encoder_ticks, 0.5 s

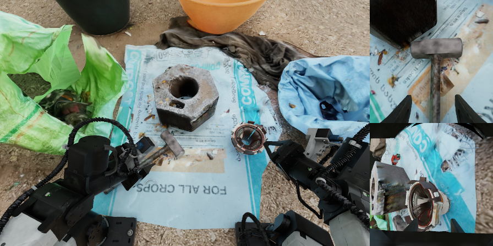R joints -31 41 16 -30 -38 23, 213 -237 84, 70 30 -65, -37 -63 -68, 45. L joints -19 35 9 -20 14 29, 190 121 58, 56 -45 -70, -74 -64 -17, 56. Camera 36 -17 556, 48 5 -88, 4 -100 -3
1697,2517,2231,1703,1619,2307,45,1831,2447,2150,1821,2211,2373,56

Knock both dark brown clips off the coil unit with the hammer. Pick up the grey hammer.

1776,2803,2336,1717,1628,2311,44,1832,2690,2233,1823,2207,2369,55
